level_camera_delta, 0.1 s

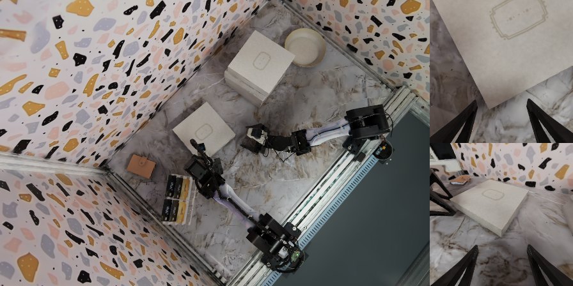R 133 1110 208, -87 41 27, 29 -1 96, 79. L -40 1124 94, -10 90 43, 97 -1 24, 80. Camera 1164, 0 99 16, 100 0 0

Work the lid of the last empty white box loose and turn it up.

R482514488501506501501 L502505499499500499500
